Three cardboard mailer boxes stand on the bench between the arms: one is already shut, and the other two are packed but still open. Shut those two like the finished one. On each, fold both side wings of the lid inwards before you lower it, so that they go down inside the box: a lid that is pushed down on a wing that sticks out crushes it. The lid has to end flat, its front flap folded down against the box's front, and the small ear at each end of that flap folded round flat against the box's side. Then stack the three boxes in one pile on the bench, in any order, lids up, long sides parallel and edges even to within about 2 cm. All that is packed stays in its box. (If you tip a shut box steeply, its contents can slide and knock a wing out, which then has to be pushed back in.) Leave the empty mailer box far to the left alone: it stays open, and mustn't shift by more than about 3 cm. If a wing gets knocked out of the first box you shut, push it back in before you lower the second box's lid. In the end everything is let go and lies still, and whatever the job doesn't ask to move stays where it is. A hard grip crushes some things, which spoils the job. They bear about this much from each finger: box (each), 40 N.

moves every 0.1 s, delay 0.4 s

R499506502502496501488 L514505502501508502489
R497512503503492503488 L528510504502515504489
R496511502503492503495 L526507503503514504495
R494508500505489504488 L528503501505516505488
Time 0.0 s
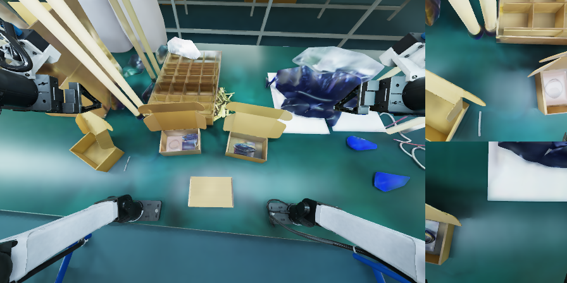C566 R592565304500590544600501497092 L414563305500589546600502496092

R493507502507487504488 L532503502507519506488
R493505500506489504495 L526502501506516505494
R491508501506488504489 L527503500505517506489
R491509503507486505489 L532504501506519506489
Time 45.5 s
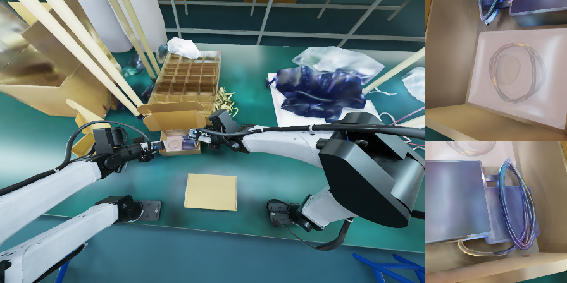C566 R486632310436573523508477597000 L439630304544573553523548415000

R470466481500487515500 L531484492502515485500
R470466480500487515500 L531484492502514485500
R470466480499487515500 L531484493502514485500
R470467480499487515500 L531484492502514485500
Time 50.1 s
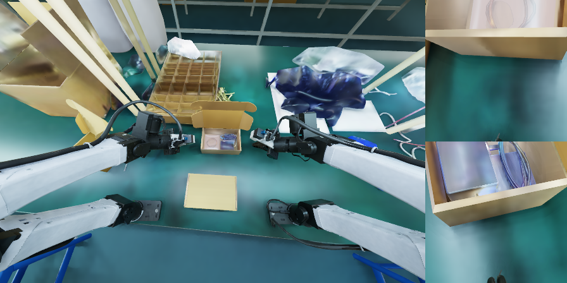C566 R546623301439574528531489595000 L468626307555578531509531405000

R495466530505498510500 L513466539500512485500
R491489522502499508500 L515484530502509488500
R489502513499500507500 L515495518500507491500
R489502510498501506500 L512497515499505492500
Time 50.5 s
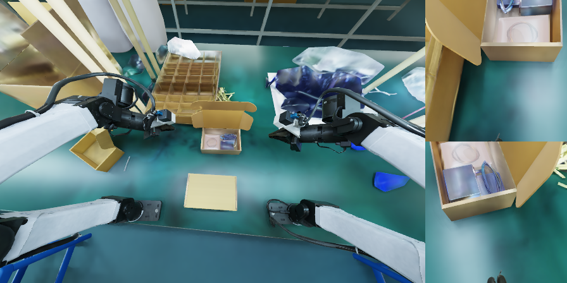C566 R555601307431566530532490594000 L461603315570570514503517401000

R489500507498501506500 L512497513500504493500
R490499506498501506500 L511496510500504494500
R491500505498501505500 L511496510500503495500
R491500505498501505500 L510495512500503495500
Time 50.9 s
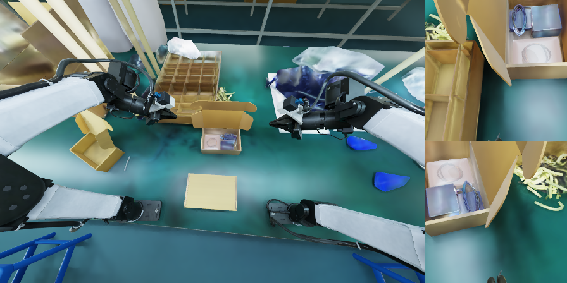C566 R554600314429563531532489594000 L464602323575565510500516401000

R491500505498501505500 L510496512500503495500
R492500504498501505500 L509497512500503495500
R493499501498500505500 L507496508500502495500
R495497499498500504500 L505494506500502496500
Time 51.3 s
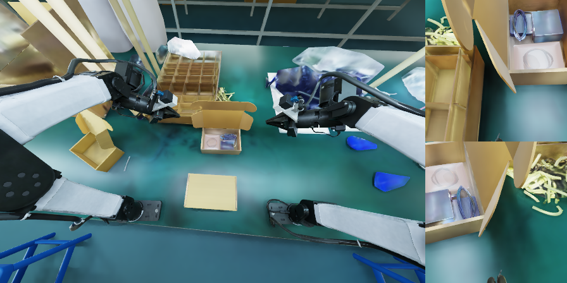C566 R552601316428562531532490594000 L466603324577564507498514401000

R495496499499500504500 L505493506501501496500
R495496499499500504500 L504493506501501496500
R495496499499500504500 L504494505500501496500
R497497499 L503495504500501497500
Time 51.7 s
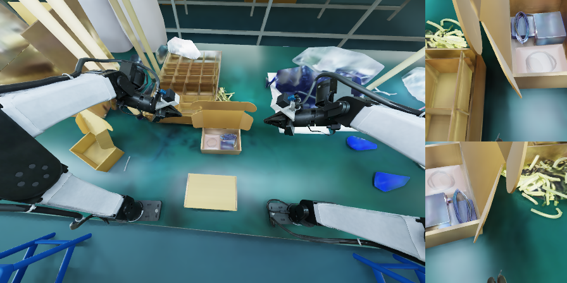C566 R551602318427561531533491594000 L468604326578563506497513401000

R498498499 L502497502
hold
hold
hold
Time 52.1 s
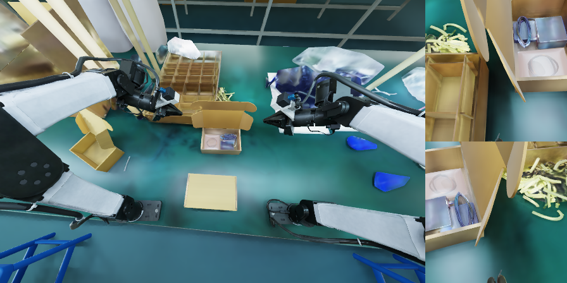C566 R550602318426560531533493594000 L468603327579561506497514401000

hold
R490505508500498499500 L512505502500498500500
R479509518500496499500 L525509504500497500500
R472514525499496499500 L534515501497495501500
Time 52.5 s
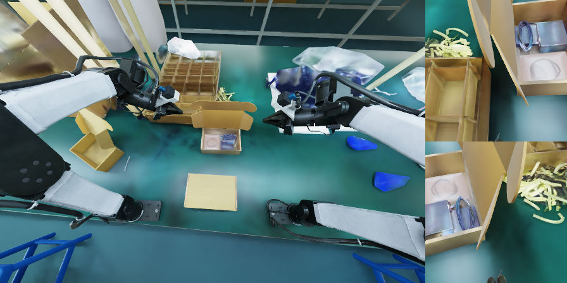C566 R550601318425559531534494594000 L469602328580560505496514401000

R482510520 L522518494493494502500
R485506514498501498500 L515516494492493504500
R485502511498502497500 L513513497494494504500
R491500503495502496500 L505510491497495507500
R501500494492503494500 L495510485497496509500
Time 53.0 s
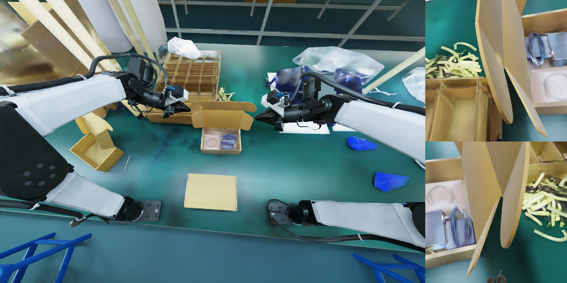C566 R542604323423558527528493596000 L478602330582557508496520402000

R509498488490503492500 L486506480500496512500
R510494487490502491500 L485496476504497513500
R502490488494501491500 L494491475506498512500
R495489491498500493500 L501492477506499510500
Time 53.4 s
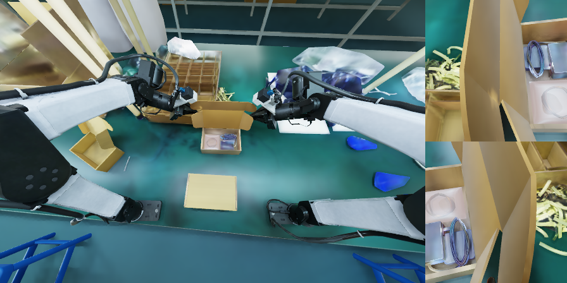C566 R537605324423559523527497596000 L483605329580559507498515401000

R492490491499500494500 L503499480504498509500
R494489493499501495500 L501503483502497508500
R495489497500502495500 L500503489501496507500
R496490500501502496500 L501501495502496505500
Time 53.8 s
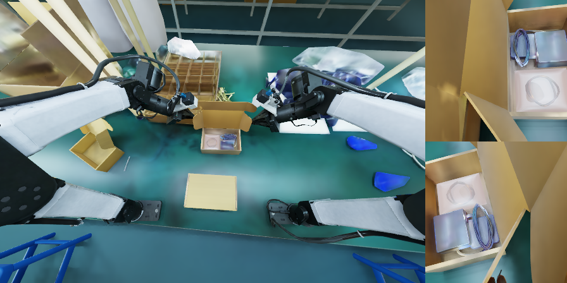C566 R538605318427567514528510595000 L482603322574566509497516401000

R496491502501502497500 L501501497502496505500
R496492503501502497500 L502500498502497504500
R496492503501501497500 L501499499502497504500
R496493503501501497500 L501498501503497503500
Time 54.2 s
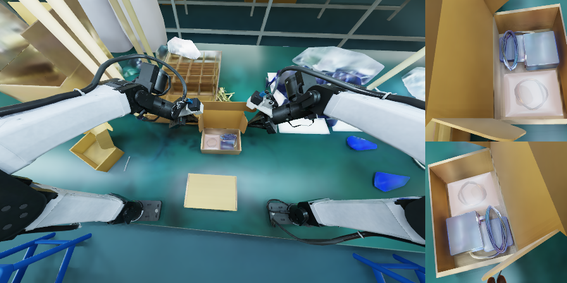C566 R534605315429570511527513595000 L485603318571570508495517402000

R497495503501501497500 L501497502503497502500
R500497502 L500497503503497502500
R502498502 L498497503503497502500
R503498503 L497497503503497502500
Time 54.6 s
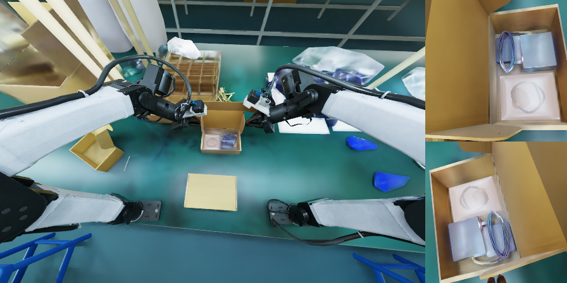C566 R532604315430571511528513595000 L487604317569572508494516402000

R503498503 L497497503503497502500
R503498502 L497496503503497501500
R502498502 L497496502503498501500
R501499501 L498497500
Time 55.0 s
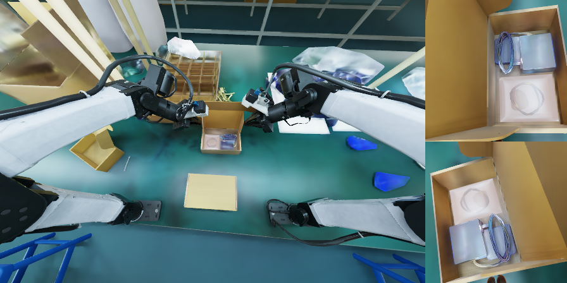C566 R531603315431571510528513595000 L488604316569572508495516401000

L498498499
L499500498
L499503498
L499504498
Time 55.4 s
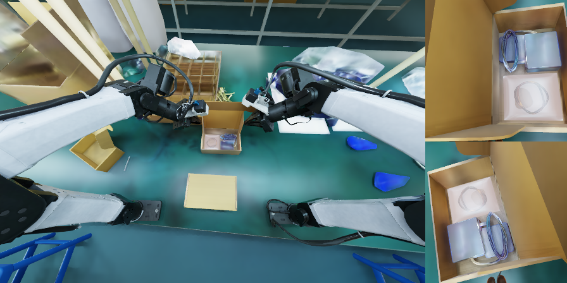C566 R531603316432572511529512595000 L488604317568573511496518402000

L499503498
hold
hold
hold
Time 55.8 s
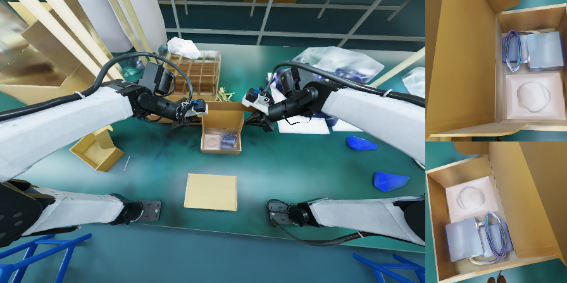C566 R531603316432573512529512595000 L487603317567573512497519402000

hold
R515498497497500502500 L493499499
R530497495494500504500 L485499498
R539496496494499506500 L480498497
R535499514495498507500 L480499494
R526506528494497508500 L484501491
